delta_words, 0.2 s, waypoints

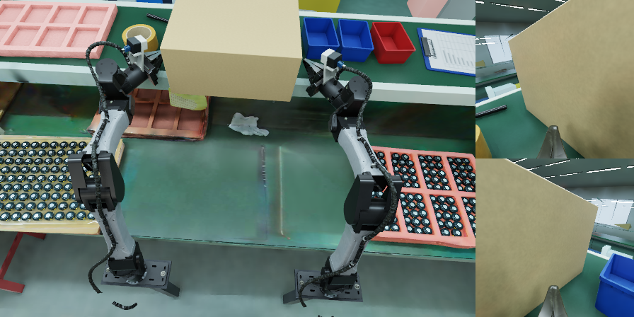R 221 560 669, -61 -20 76, 79 -17 59, 0. L -212 566 706, 70 -18 69, 71 14 -69, 0. Camera 977, 2 86 51, 100 -3 0

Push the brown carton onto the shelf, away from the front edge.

R left 5 up 12 near 76 tipaway 5 tipright 1 L left 13 up 13 near 77 tipaway 4 tipleft 1
